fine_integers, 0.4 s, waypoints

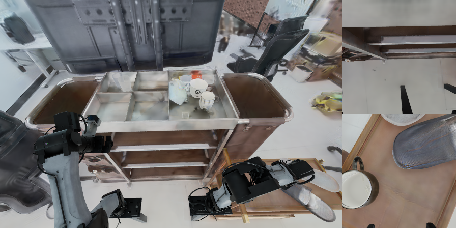R 105 -594 204, 24 -50 -83, -89 -45 1, 46. L 197 271 425, 48 -1 -88, -2 -100 0, 94. Camera -107 -41 958, 66 0 -75, -2 -100 -2
10535,-59432,20352,23362,-14388,6966,4595,19726,27101,42549,30395,-321,7800,9358

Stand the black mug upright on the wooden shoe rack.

6348,-63918,8426,21875,-15425,7354,56,19721,27096,42557,30389,-303,7783,9433
